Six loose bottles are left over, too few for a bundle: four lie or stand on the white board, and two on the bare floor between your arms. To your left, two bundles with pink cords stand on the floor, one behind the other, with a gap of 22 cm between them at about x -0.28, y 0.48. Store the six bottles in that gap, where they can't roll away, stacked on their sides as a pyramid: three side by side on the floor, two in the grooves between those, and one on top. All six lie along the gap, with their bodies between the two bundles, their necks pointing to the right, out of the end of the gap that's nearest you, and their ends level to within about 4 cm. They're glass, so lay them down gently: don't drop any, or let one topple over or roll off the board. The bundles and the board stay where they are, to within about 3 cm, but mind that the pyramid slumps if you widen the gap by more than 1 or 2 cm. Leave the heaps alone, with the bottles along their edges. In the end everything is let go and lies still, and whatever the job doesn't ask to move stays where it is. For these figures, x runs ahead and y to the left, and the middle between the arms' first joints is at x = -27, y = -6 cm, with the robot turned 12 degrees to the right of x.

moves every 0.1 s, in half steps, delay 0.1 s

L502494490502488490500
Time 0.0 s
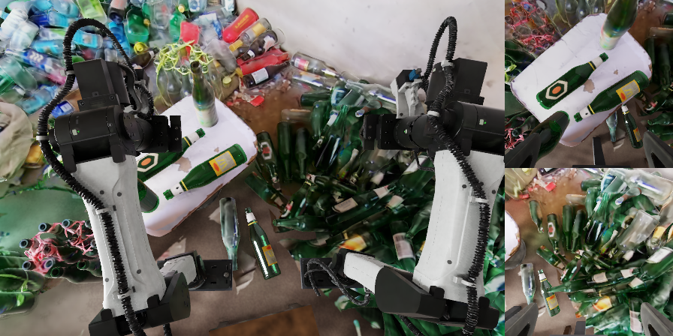C569 R573635323500589546600500501094 L452631322499589546600499503094

L505490480503476480500
L508480462508460466500
L507468444512448457500
L508456426517434445500
L512452418519426437500
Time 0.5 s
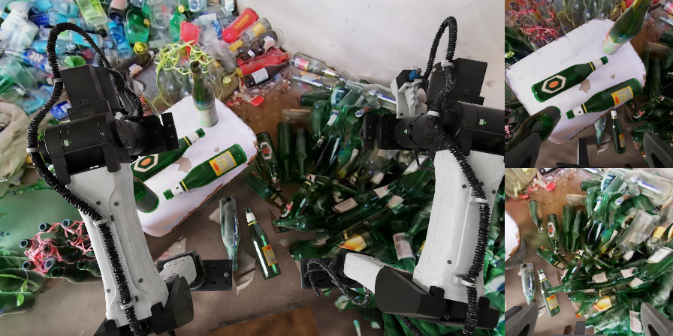C569 R573635323500589546600500501094 L450628318500587550597487522094

L500462422519418433500
L488470425519412433500
L463488438517406431500
L451502447518404427500
L434516463518408421500
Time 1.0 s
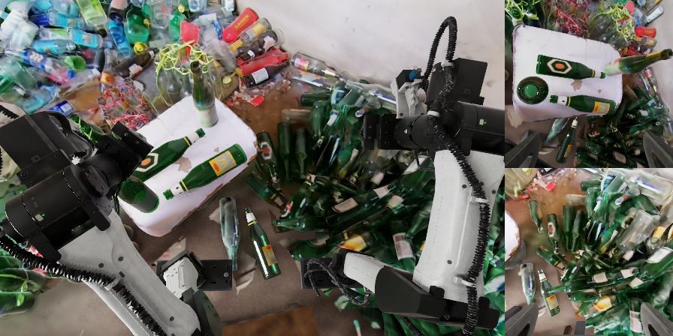C569 R573635323500589546600500501094 L438621303493579561552451570094

L425522472522412415500
L419536482524420411500
L417548486527426405500
L429568486527436403500
L441578485529442401500
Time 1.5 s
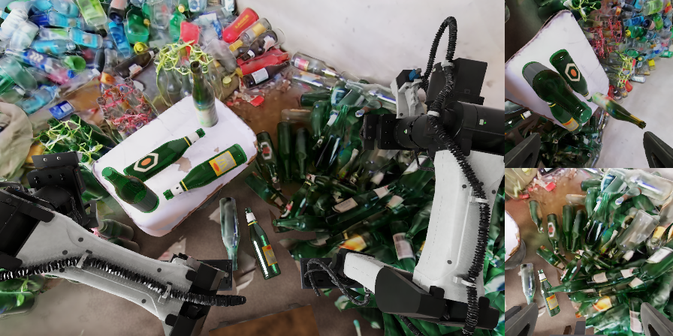C569 R573635323500589546600500501094 L415631294495577564475437573094

L471590481531448403500
L489592479533450407500
L511596477530454409500
L519592477530454413500
L529576481528458421500
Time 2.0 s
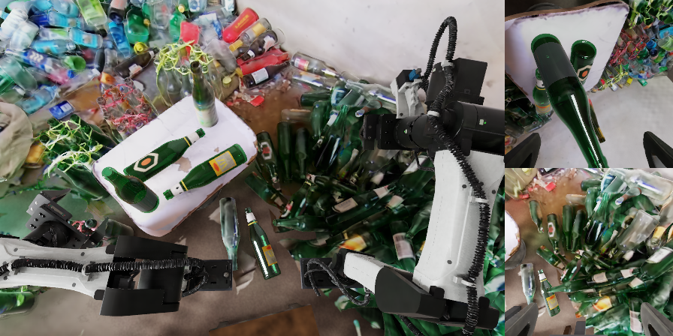C569 R573635323500589546600500501094 L411654287513567573425459552094

L533562484526462427500
L531540489523468439500
L528528491521472445500
L522512495518476457500
L520504499516480463500
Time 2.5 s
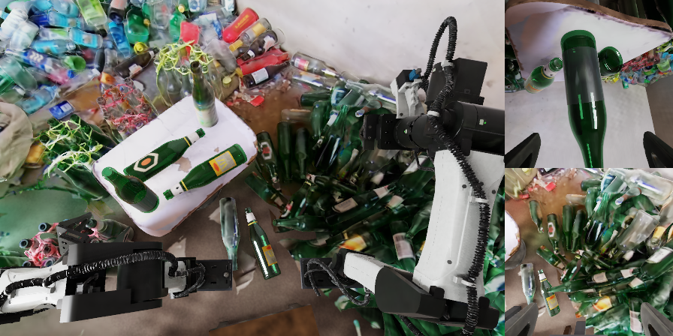C569 R573635323500589546600500501094 L416669281521554582406488532094

L516492503513486473500
L512486507511488479500
L510482508511490483500
L510482508511490483500
L510482508511492483500
L510482508511492483500
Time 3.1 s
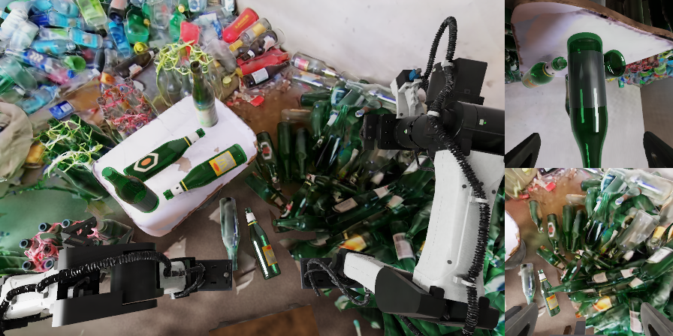C569 R573635323500589546600500501094 L417671280521551584404494527094

L512484507509492482500
L514486505507494484500
L512488505505498486500
L508490502502500492500
L506494502
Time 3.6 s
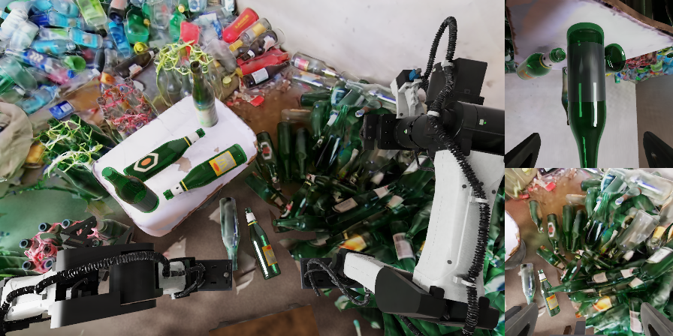C569 R573635323500589546600500501094 L418670281520546586403498524094

L506494500
L504496500
L504496500
L504496500
L504496500
L504496500
L504496500
L504496500
L504496500
L504496500
L504496500
L504496500
L504496500
L504496500
L497494518506498498500
L492494534512496499500
L489492558518498497500
L488492576524500497500
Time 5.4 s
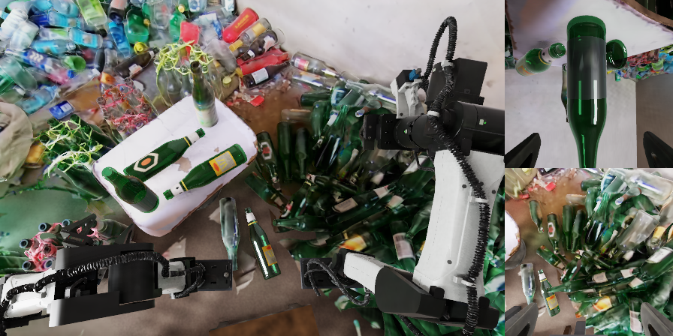C569 R573635323500589546600500501094 L418669283522544587403500524094

L496498584526506499500
L500506588528508501500
L504518578524510505500
L505522568522512509500
L502524550517510513500
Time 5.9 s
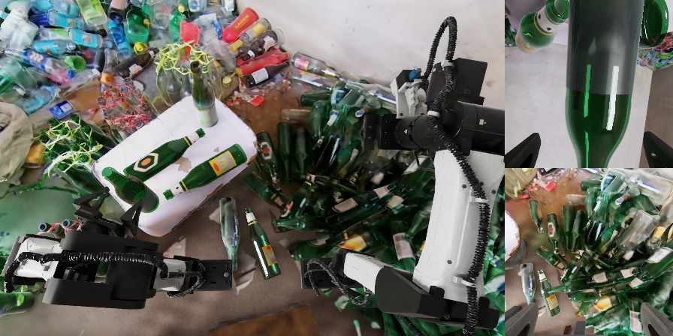C569 R573635323500589546600500501094 L425666300537530588407508536094

L498526538513508515500
L491526524511504517500
L483526517511500517500
L479526513509498518500
L479524511509498518500
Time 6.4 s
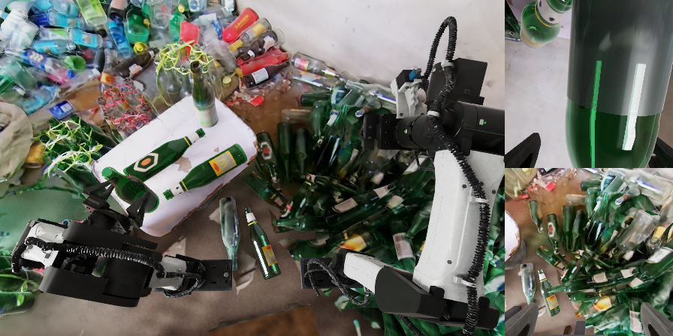C569 R573635323500589546600500501094 L428666303542527587409510540094

L479524511509498520500
L481524511509498520500
L479522511509498520500
L480518509509498520500
L478514507507498518500
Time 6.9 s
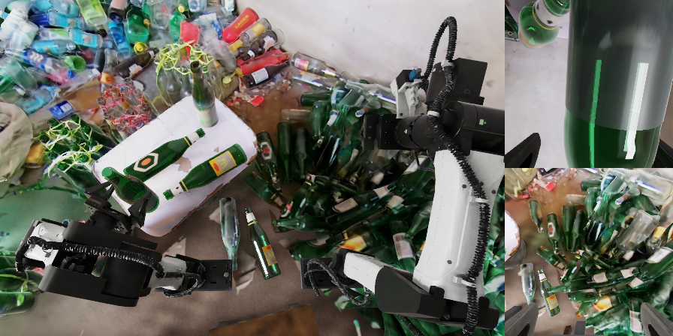C569 R573635323500589546600500501094 L427667304540526588409507540094

L482512505505500516500
L486510503503500514500
L490506502504500510500
L494504502502500508500
hold
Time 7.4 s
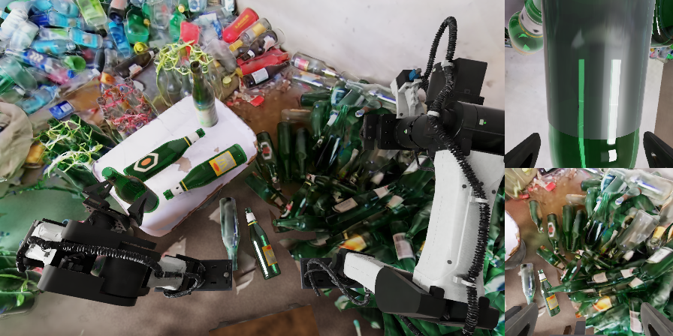C569 R573635323500589546600500501094 L425669304539526588408502540094

hold
hold
hold
hold
L502498500500500500460
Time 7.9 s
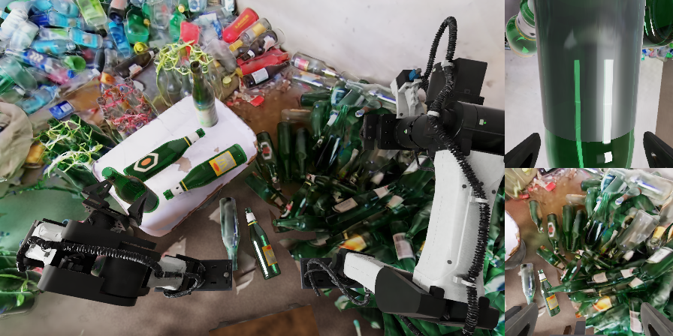C569 R573635323500589546600500501094 L425669305538526589408500540094

L502498500500500500460
L502498500500500500460
L500498500500500500460
L500498500500500502460
L500498500500500500460
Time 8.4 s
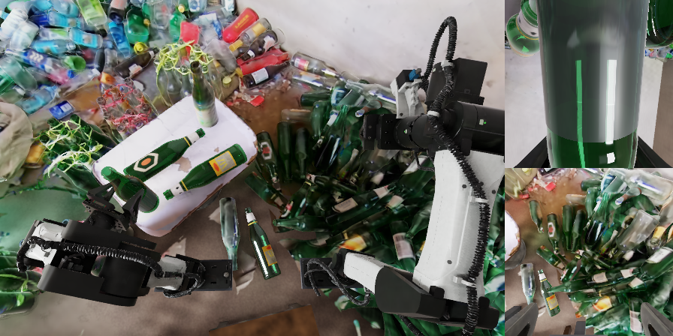C569 R573635323500589546600500501094 L425669305538526589408501539066

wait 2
L506480496498500494490
L512462495497500488490
L513448483488502495490
L511434471482504505490
L495440444470506533490
L484456417463506552490
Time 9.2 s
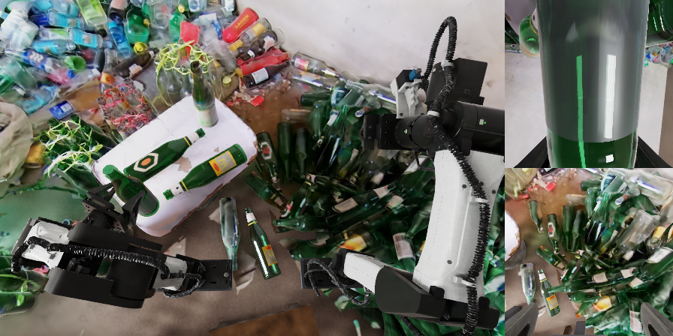C569 R573635323500589546600500501094 L426664302539536585410498543066

L462490386455502568490
L448516369450500576490
L439554361447502567490
L433580359447506561490
L425606360447512555490
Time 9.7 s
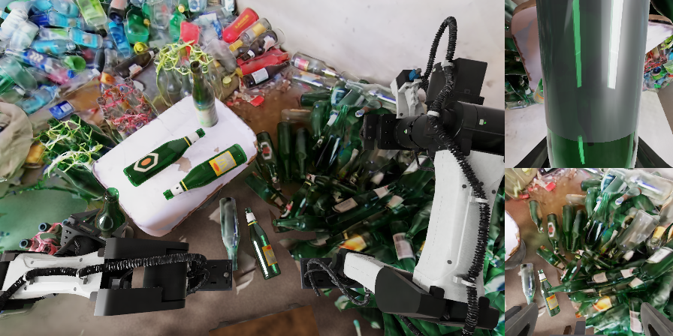C569 R573635323500589546600500501094 L416668279514570570412476542066

L421624360449514552490
L413634364449520550490
L401636363449524552490
L391636364447528557490
L383632364445532561490
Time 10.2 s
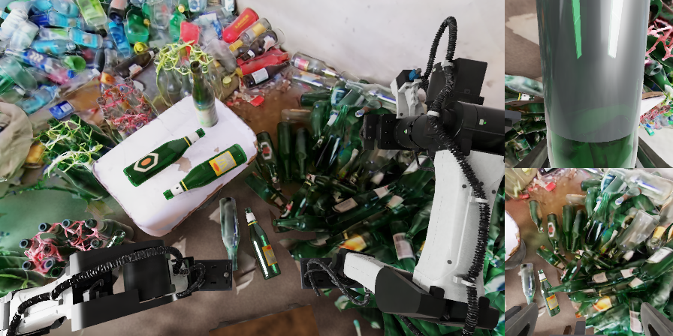C569 R573635323500589546600500501094 L406693256500587549421470553066

L377632362441538563490
L371628359437542567490
L373626356429546569490
L375620352420548572490
L399616359419548564490
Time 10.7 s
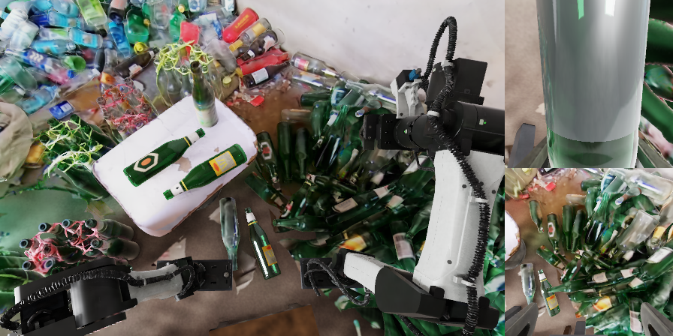C569 R573635323500589546600500501094 L394722239485595526443470576066

L415614364419546560490
L442604381426542548490
L459596394432538541490
L470576408440532535490
L476562415446526531490
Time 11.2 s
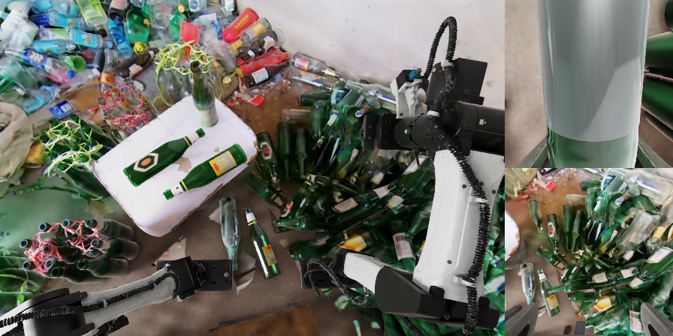C569 R573635323500589546600500501094 L396747229476597508465484592066

L480546425455520526490
L483538433461514522490
L487526445469508517490
L492522454475504513490
L484508457477502513490
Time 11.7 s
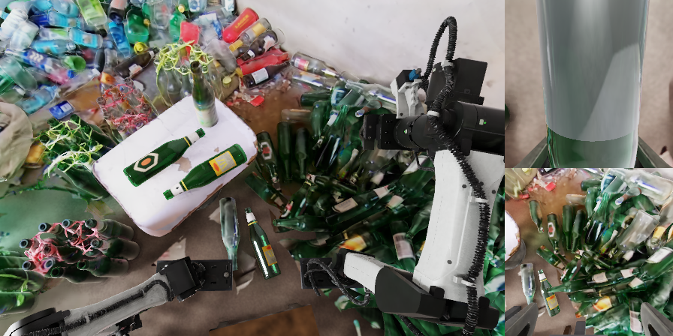C569 R573635323500589546600500501094 L403759226475597500474493596066

L476500457479502513490
L470494456479502515490
L470492456479502515490
L472494459479500513490
L472494459479500513490
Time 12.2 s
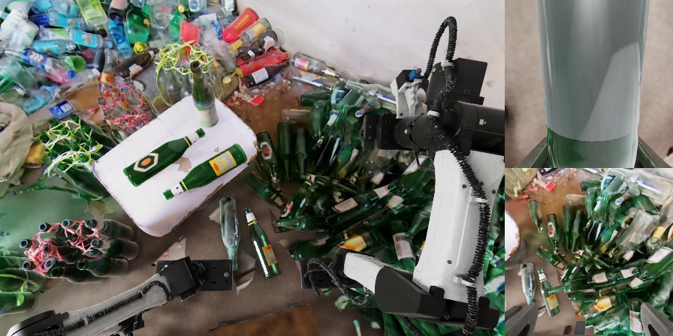C569 R573635323500589546600500501094 L403760226474597499475495597066

L476494463483500511490
L477494471487500511490
L477494477490500509490
L479494485494500510490
L484496493496500506490
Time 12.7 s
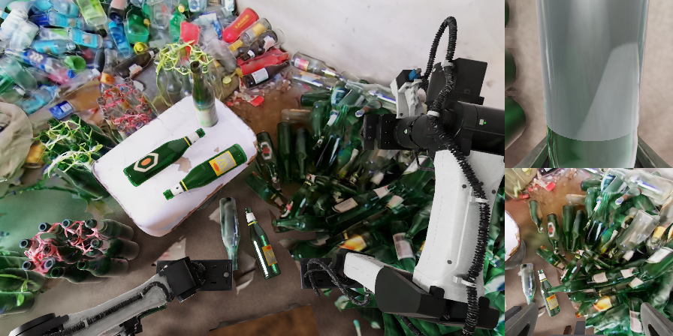C569 R573635323500589546600500501094 L402760222471595492475500597066

L488496495
L492498500
L496500500
L496500500
hold
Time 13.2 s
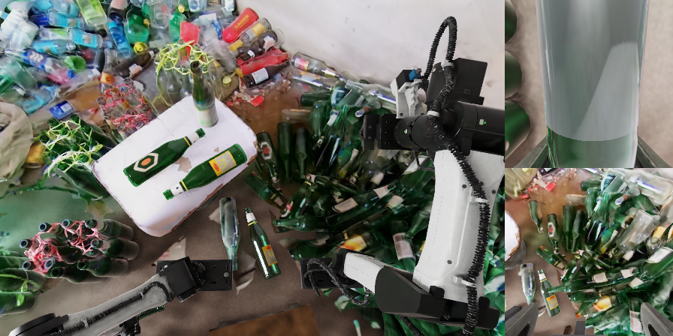C569 R573635323500589546600500501094 L401760221470595491475501597066

hold
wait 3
L506502498498500498490
L510504494496500498490
L512504493494500498490
L514504491492500496490
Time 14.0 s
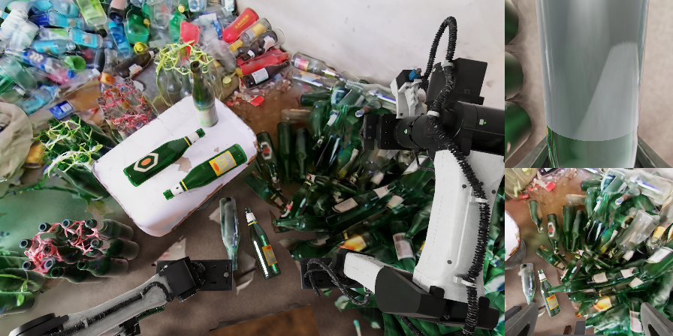C569 R573635323500589546600500501094 L401760220470595490475502597066

L517504489490500496490
L517502489490500496490
L521504487490502494490
L525504487488502491490
L525504489488500491490
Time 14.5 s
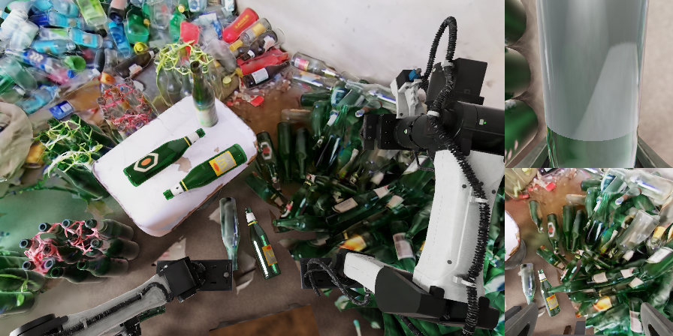C569 R573635323500589546600500501094 L402761219472595486475507597066

L527506489486500491490
L527506487486500491490
L525504489486500491490
L523504487484500491490
L525504487481500489490
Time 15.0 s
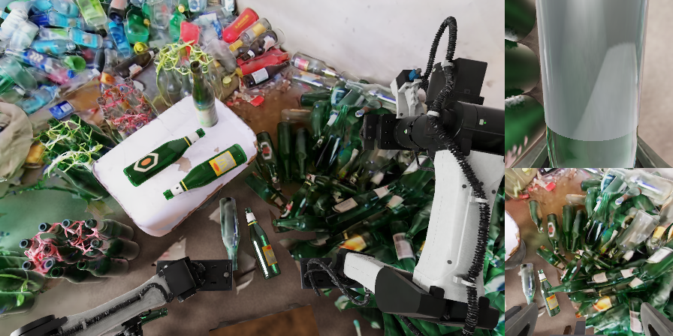C569 R573635323500589546600500501094 L404762216475594479475514596066

L525504487481500489490
L525504489479500487490
L523504489475502487490
L520502491479500489490
L518506491484500491490
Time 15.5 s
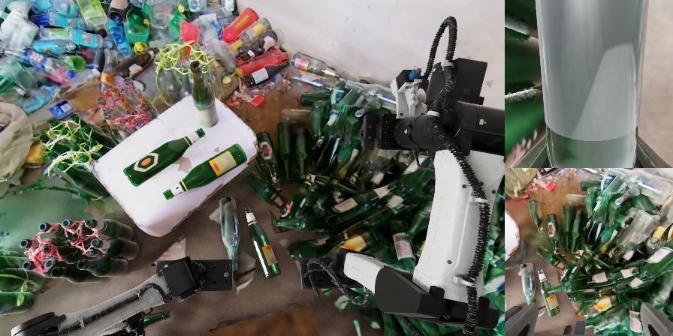C569 R573635323500589546600500501094 L406764215479593471476524594066

L517506489490498496490
L515508489492498496490
L514510491492500496490
L510512491492500496490
L507510488492500498490
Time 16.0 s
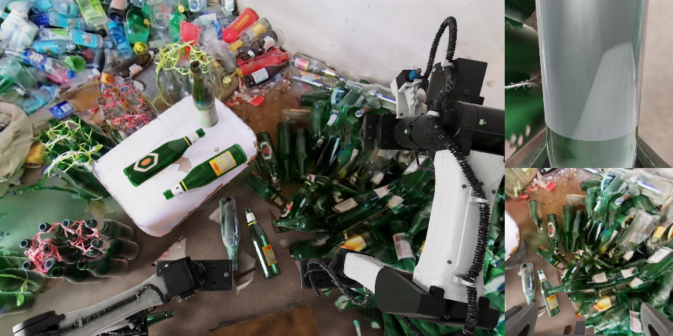C569 R573635323500589546600500501094 L408767215482593469477527594066

L505510488494498498490
L504510490494498500490
L508510490494498498490
L514510495496498496490
L500500500500500500490
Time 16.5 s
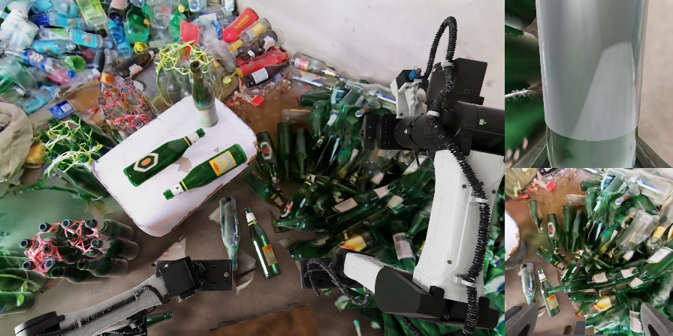C569 R573635323500589546600500501094 L406768214479592466477529593066

L500500500
hold
L504500502
L508500504
L510502504
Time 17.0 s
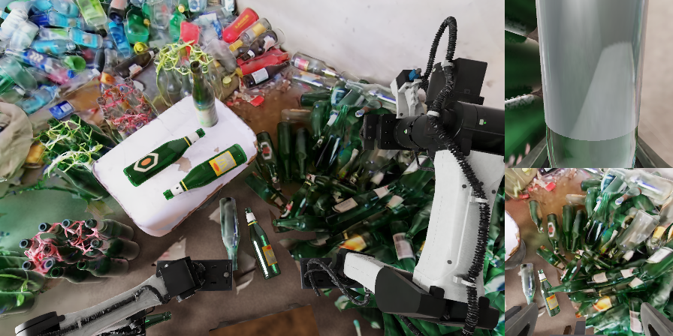C569 R573635323500589546600500501094 L405767213478591466476529593066

L510500504
L508500504500500498514
L508500504500500498509
L508500502500500498507
L510502502
L510504504
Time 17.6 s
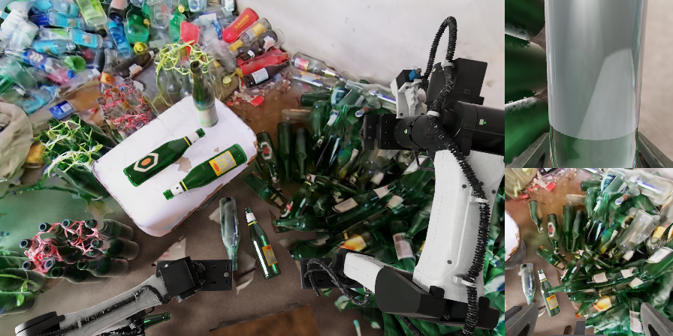C569 R573635323500589546600500501094 L404767213477591465476529593075

L510504504
L510504504
L510504504
L510504504
L517496511504498492500
L525488515507496488500
L547472530511490479500
L556456541513486475500
L577438558518478463500
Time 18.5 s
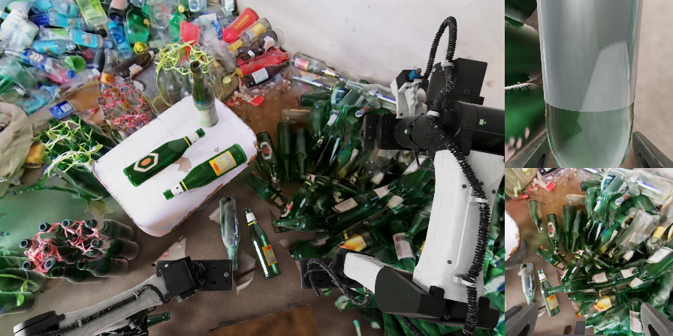C569 R573635323500589546600500501094 L409765215483593468476527593075

L602432575522470451500
L610416580523464445500
L610406582523462443500
L604388581519460445500
L602378583517460445500
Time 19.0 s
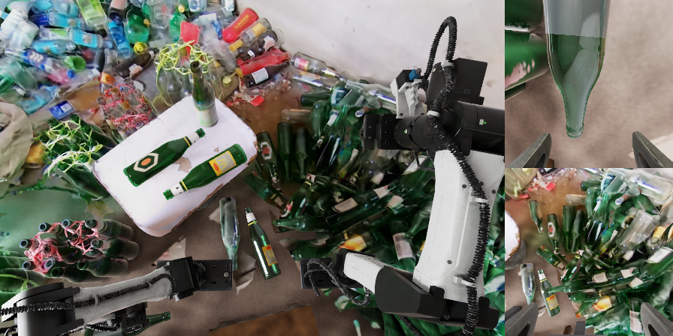C569 R573635323500589546600500501094 L416749227504597478468522592075

L602366589515460447500
L596358591513458449500
L576352592512456457500
L565348593510456462500
L549352601510458468500
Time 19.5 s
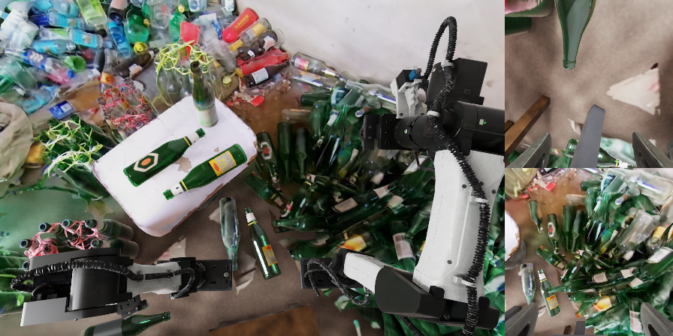C569 R573635323500589546600500501094 L422721243524596487455523586075

L537358606509460472500
L518372615509464474500
L508382621507466476500
L500392628505470478500
L499402632501472476500
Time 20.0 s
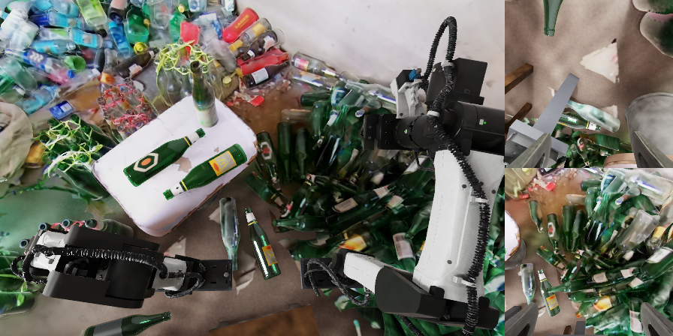C569 R573635323500589546600500501094 L415698266524597496445517582075

L503416632497472474500
L508426631495474476500
L512430631493472480500
L513432633493472486500
L523438637493472490500
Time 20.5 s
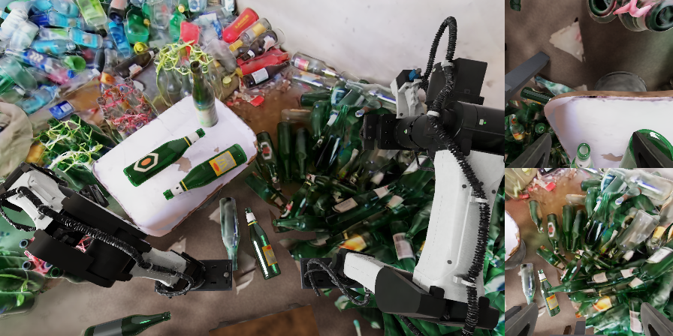C569 R573635323500589546600500501094 L407686293525597500440515579075

L533444640492474494500
L557458637492478496500
L575470634492482498500
L598482615490488498500
L607488601490492498500
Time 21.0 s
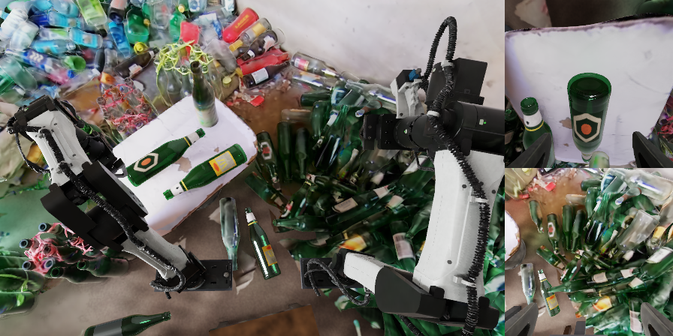C569 R573635323500589546600500501094 L412677325517598504436508576075

L604494577490494498500
L597498559490496498500
L582502540490498498500
L572502534490500498500
L555502523492500498500
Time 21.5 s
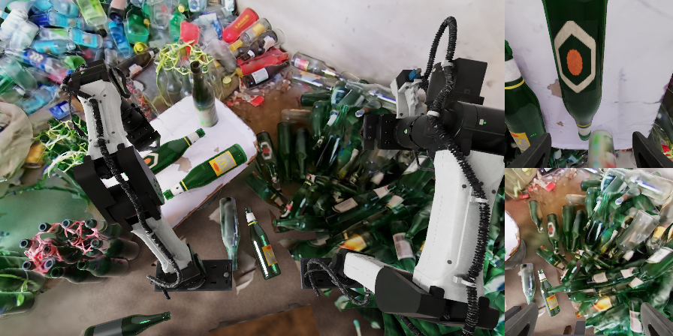C569 R573635323500589546600500501094 L432676342515599503440507579075

L543502514492502498500
L526502501490500498500
L514502497492498498500
L508502492490496498500
L506502490490496498500
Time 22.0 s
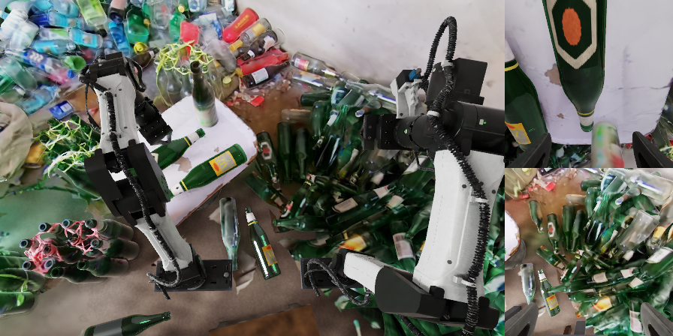C569 R573635323500589546600500501094 L437676346515599503442506581075

L506502490490498498500
L506502490490498498500
L507502488490498498500
L507502488492500498500
L506500490
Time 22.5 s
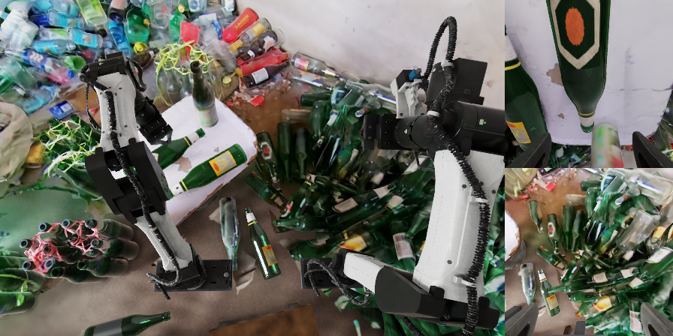C569 R573635323500589546600500501094 L438676346516599501441509580075

L502500496
hold
hold
hold
hold
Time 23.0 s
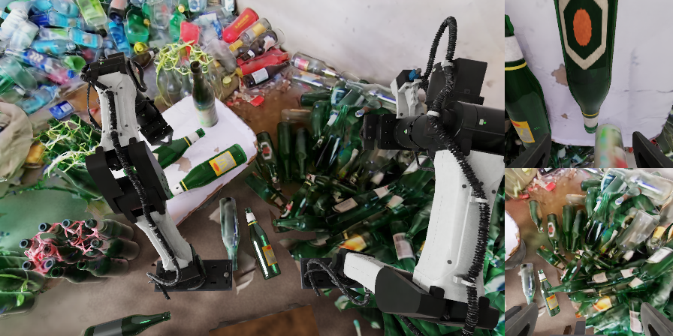C569 R573635323500589546600500501094 L438676345517599499441510580075

L492516504500502506520
L486530507497502514520
L480554507495502520511
L480574507493502524500
L484592501487498523500
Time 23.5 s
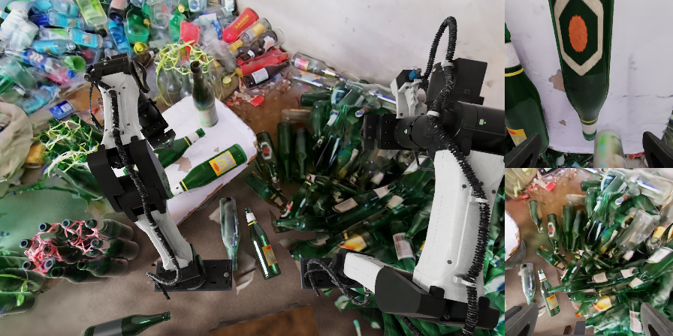C569 R573635323500589546600500501094 L437681345511599495442510581093

L488600499485494525500
L496592498485492521500
L504580494487492517500
L508560494491494512500
L510546493492498508500
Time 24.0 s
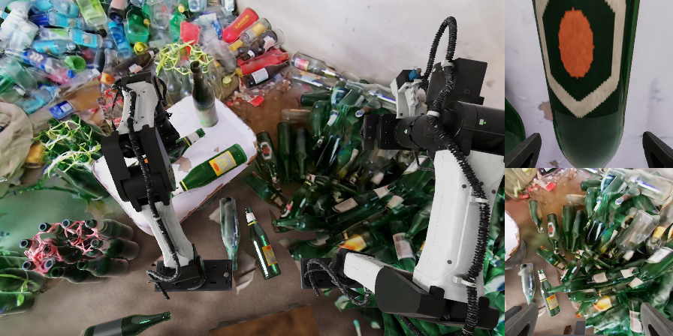C569 R573635323500589546600500501094 L439695343502599484440514578093

L504532494496500506500
L498522496
L494516496
L494514496
L494514496
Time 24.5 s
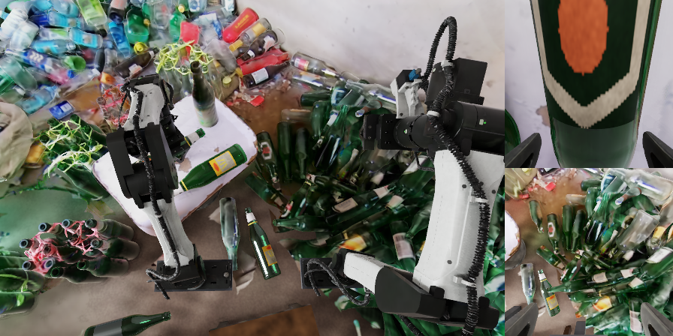C569 R573635323500589546600500501094 L440698343500598481439515578093

L496514496
L496512498
L496506500
L498504500
hold
